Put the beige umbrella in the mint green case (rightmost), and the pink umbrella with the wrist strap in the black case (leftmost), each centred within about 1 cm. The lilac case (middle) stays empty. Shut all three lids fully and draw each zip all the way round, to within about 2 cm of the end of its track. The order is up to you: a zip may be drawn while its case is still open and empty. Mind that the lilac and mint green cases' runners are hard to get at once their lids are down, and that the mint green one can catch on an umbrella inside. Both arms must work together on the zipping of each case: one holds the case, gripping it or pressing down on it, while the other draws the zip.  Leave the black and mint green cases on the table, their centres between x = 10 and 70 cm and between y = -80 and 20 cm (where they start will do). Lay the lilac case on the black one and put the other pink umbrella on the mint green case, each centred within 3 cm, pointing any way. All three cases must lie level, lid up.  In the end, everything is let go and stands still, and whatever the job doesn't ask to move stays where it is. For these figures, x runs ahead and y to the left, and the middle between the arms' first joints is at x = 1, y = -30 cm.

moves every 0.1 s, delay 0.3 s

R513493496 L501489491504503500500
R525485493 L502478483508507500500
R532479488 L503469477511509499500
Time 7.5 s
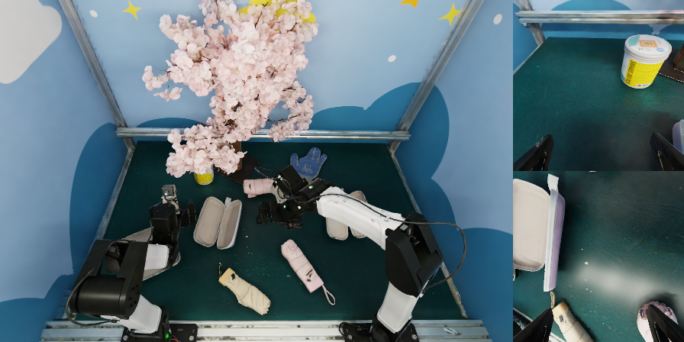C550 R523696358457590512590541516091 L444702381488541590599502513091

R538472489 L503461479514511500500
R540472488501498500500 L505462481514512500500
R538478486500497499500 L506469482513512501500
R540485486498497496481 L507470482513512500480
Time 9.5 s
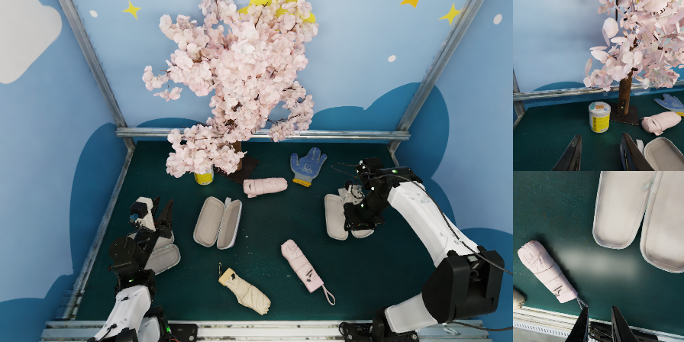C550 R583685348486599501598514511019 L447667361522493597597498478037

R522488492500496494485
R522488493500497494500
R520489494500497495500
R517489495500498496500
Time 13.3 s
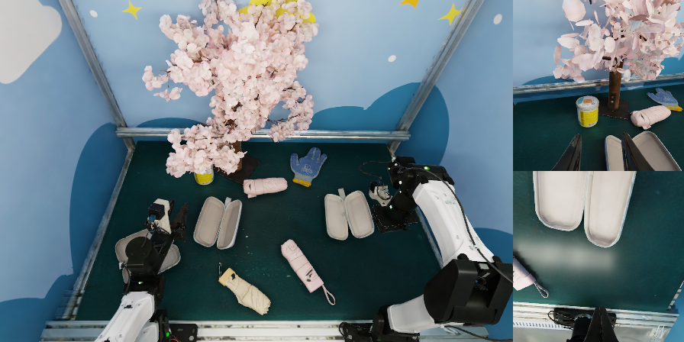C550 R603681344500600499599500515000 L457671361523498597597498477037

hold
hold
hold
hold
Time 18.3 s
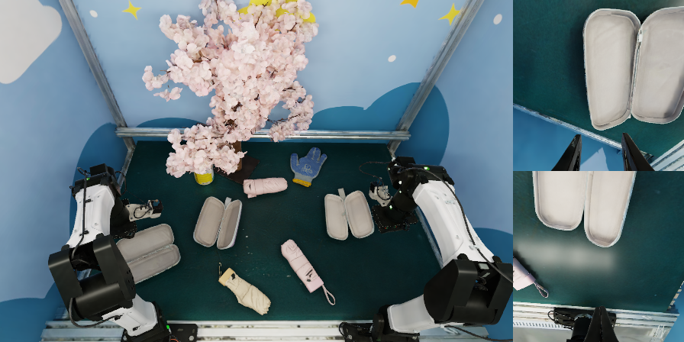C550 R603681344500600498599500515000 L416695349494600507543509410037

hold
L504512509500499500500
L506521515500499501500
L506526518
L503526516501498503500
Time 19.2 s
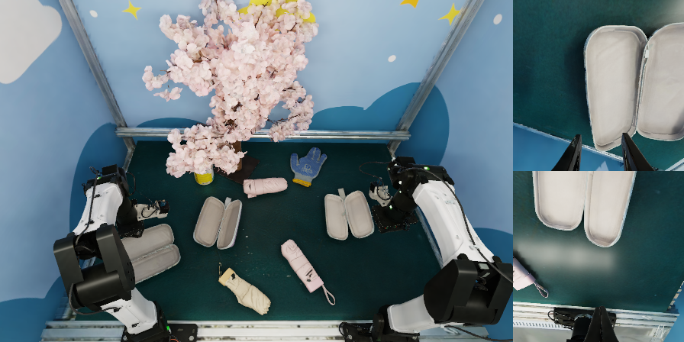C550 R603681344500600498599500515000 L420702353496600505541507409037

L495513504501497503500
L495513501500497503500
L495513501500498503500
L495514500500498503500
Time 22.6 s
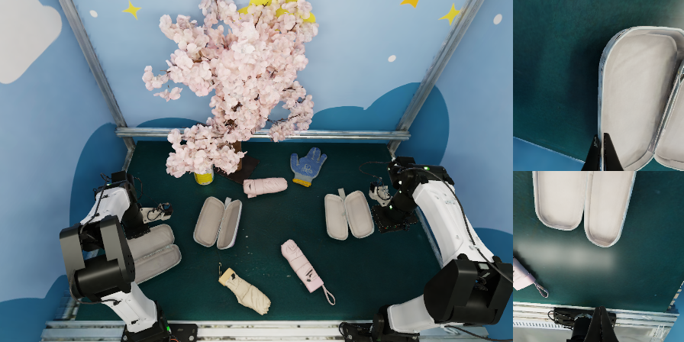C550 R603681344500600498599500515000 L419711355491599505549509413003

L499492480501471500500
L498493480501470501500
L498493479501470501500
L499493478502470501500
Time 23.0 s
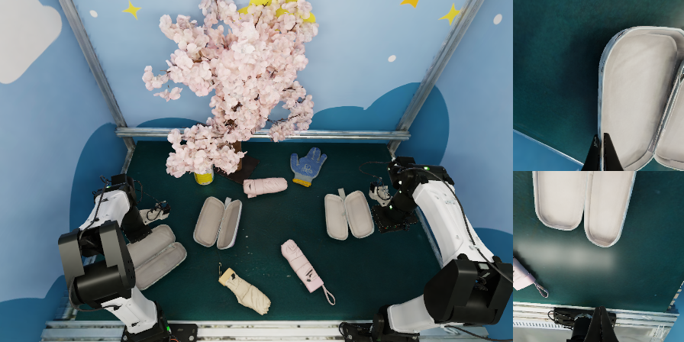C550 R603681344500600498599500515000 L419710351491600503567508426003

L500493478502470501500
L501493478502470501500
L500494485502477501500
L500495486501479501500
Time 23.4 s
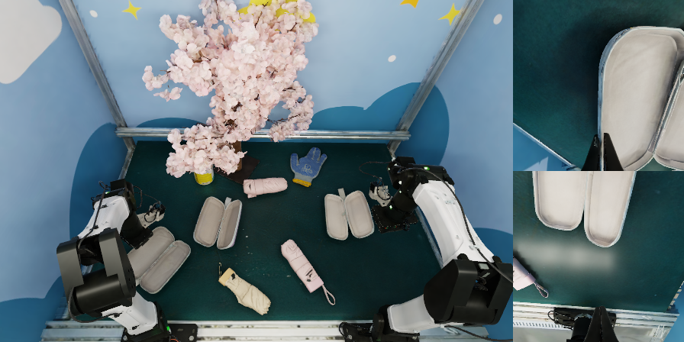C550 R603681344500600498599500515000 L420710344490599499586508449003

L499496487501481501500
L500496486501482501500
L500495487502485501500
L499496490502487501500
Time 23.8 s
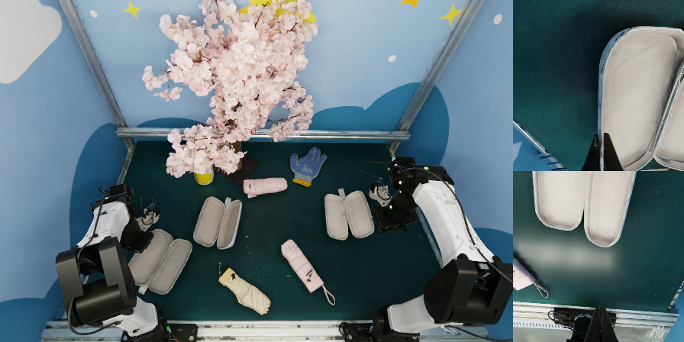C550 R603681344500600498599500515000 L421710340490599497593509466003

L499499491502488501500
L498501492501488501500
L498501494502489501500
L497499497502492502500
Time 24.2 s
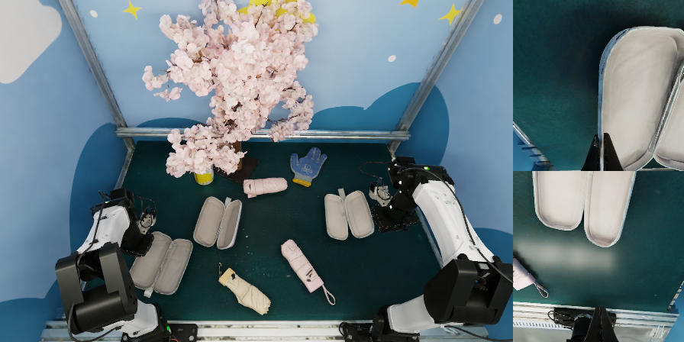C550 R603681344500600498599500515000 L422710337490599496597509478003

L497499498502494502500
L496498499502496502500
L496498500502497502500
L496498500502497502500
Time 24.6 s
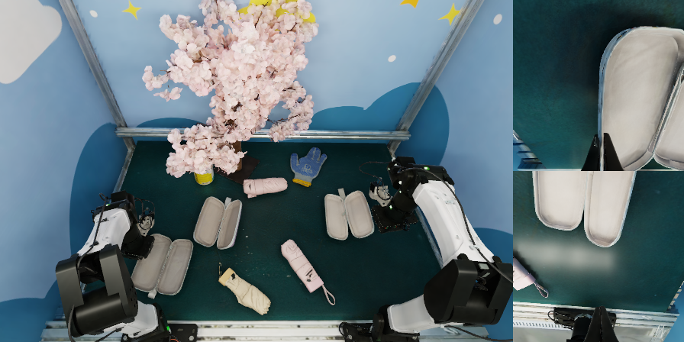C550 R603681344500600498599500515000 L423711335491599495599508485002

L496498500502498502500
L496498500
L496498501
L497498501
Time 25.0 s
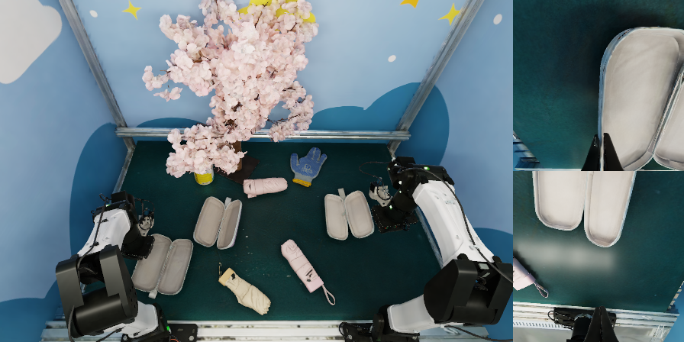C550 R603681344500600498599500515000 L423711335491599495599508487002

L498498501
L499499501
hold
L501499501
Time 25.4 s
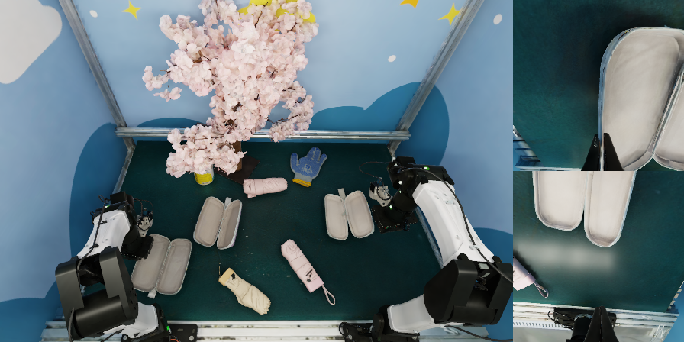C550 R603681344500600498599500515000 L422711335489599496599510488002

hold
L502499501
hold
L501500501500500499534
L501500500500500499534
L501500500500500499521
hold
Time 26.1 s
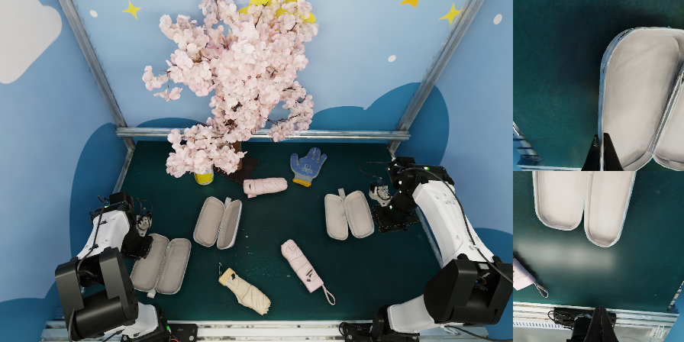C550 R603681344500600498599500515000 L422711335489599496599511489008

hold
hold
hold
hold
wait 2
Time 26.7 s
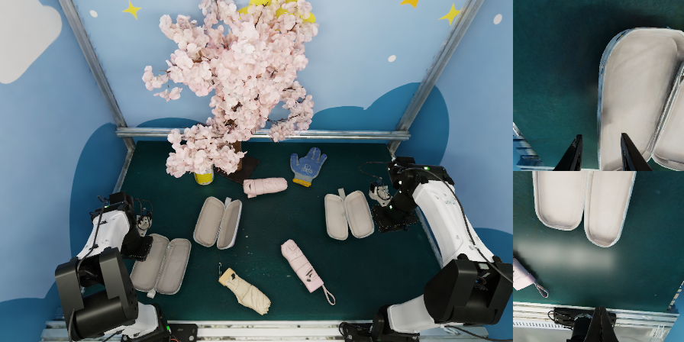C550 R603681344500600498599500515000 L422711335489599497599510489035

L506484499500500499512
L513469498500500498512
L527469498501500496540
L540479495500500494535
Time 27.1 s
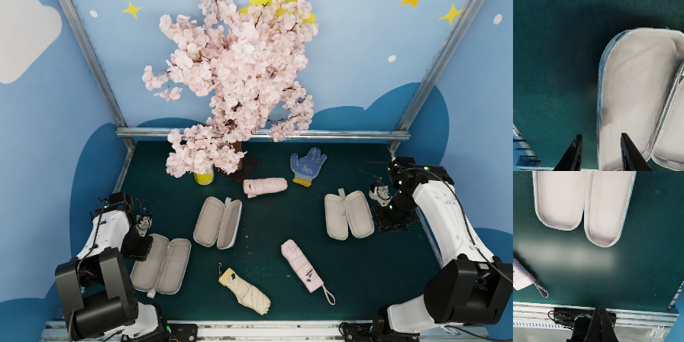C550 R603681344500600498599500515000 L422710334490599496599510489040

L550493489498500492519
L540499488497498492500
L530511489497497494509
L522522490497496495509
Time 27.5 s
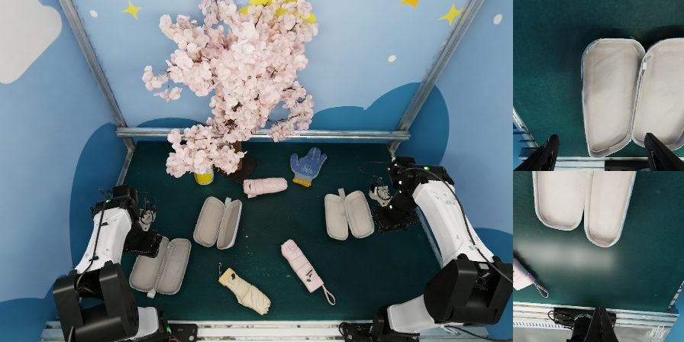C550 R603681344500600498599500515000 L429702335492600500599508487080

L515533493498497497505
L509535499
L503526505
L501524508
